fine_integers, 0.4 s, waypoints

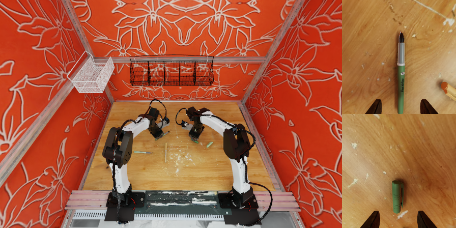R 365 -104 51, 0 0 -100, 84 -55 0, 46. L 389 143 51, 21 -26 -94, -80 -60 -1, 46. Camera -127 53 880, 64 1 -76, 1 -100 -1
36537,-10425,5067,-27621,-14886,4,4554,38862,14284,5104,26489,-13258,4647,4595

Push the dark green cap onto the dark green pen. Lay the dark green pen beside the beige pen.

36399,-10351,1376,-27624,-14863,80,4556,38976,14115,1444,26313,-13273,4693,4622
